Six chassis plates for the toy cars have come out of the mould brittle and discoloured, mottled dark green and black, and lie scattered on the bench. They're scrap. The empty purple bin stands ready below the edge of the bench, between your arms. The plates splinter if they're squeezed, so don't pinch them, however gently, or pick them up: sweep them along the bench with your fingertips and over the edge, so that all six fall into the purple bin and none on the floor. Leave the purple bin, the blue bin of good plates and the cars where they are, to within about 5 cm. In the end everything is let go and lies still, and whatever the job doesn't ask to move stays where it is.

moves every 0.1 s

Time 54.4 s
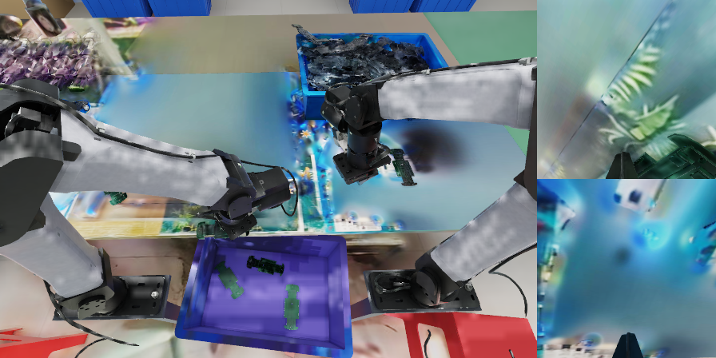C558 R556630329523597501593478529000 L477641310481593530555536425000

R521499524502499503500 L511504466497496500500
R526499526502500503500 L510503465497496501500
R527499528503500503500 L508503466498496502500
R523499527503499503500 L506502470498496503500
R526499529504500502500 L500489474500497504500
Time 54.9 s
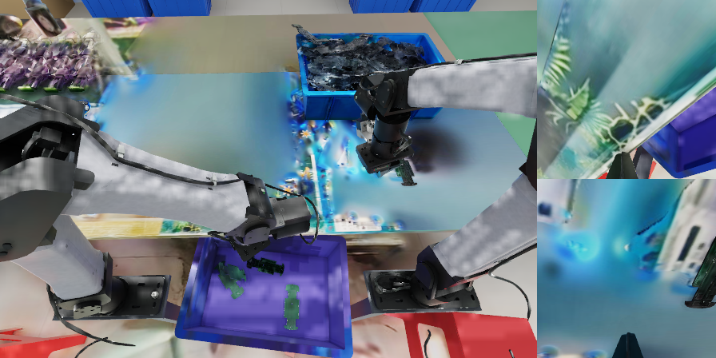C558 R569630334521598499595480522000 L483641299481594529555535424000

R528499530503500502500 L495475479501498505500
R524500528503499502500 L492470485503499506500
R529502528503500502500 L489463498502495502500
R531504527502500501500 L483457509501490498500
R528504525502500501500 L483458512501489496500
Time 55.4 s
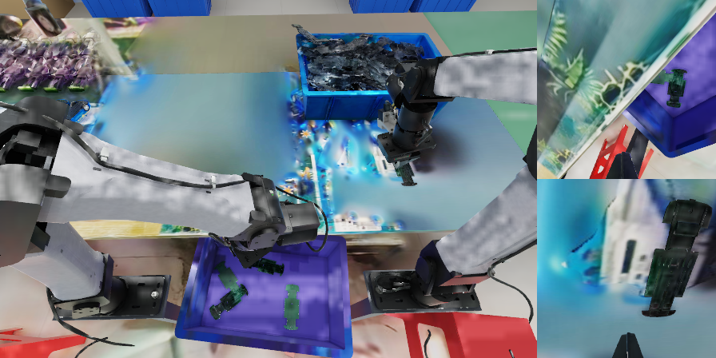C558 R582629340519598499597482515000 L483634295477594526556535425000

R531504526502501501500 L473464517501485496500
R533503526502501501500 L464475517500483498500
R530503525 L462483514499484500500
R533504524503501500500 L456486515499482501500
R534504522503501500500 L453487514499481501500
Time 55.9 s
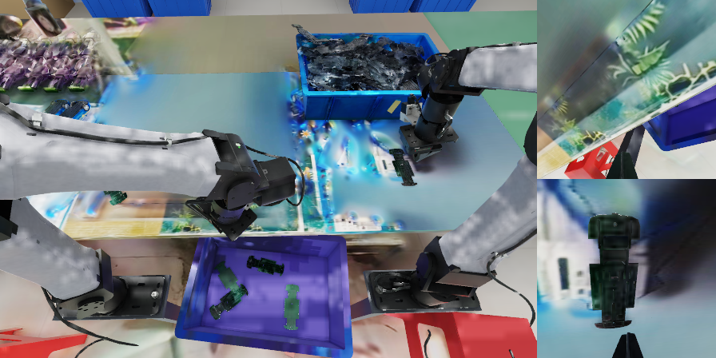C558 R595628345518598499598482507000 L474628303476595519572530438000

R527505521 L460488511500485501500
R528505521502500500500 L459487511500484501500
R526505520502500500500 L458488511500484501500
R522505519 L460490509500486501500
R520505516502500500500 L457489509500485501500
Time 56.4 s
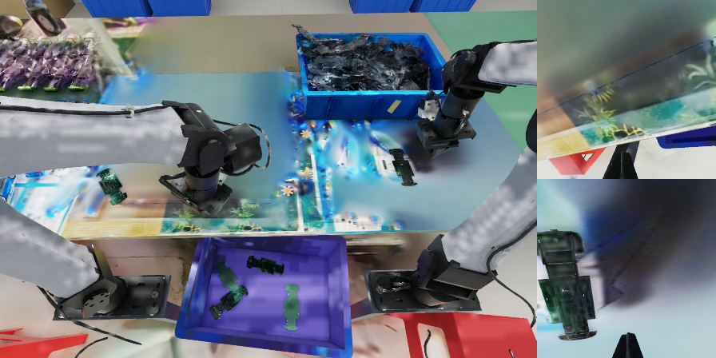C558 R605628347518598499598482502000 L461625311475596512585528455000

R518505516 L456489509500485500500
R515505516502499500500 L460490508501487501500
R514506515 L458491508501486501500
R513506514502499500500 L457492508501486500500
R511506514 L460493506501487500500
